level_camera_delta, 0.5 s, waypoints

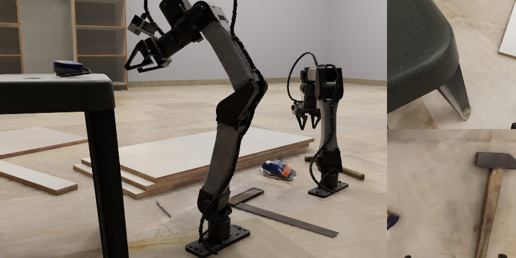R 527 317 1760, -1 100 5, 91 -1 42, 66. L -157 30 1071, -83 55 12, 21 10 97, 93. Camera 503, 0 18 98, 100 0 0

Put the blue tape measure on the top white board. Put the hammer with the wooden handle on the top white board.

R577545536494502499499 L439452435509440522500
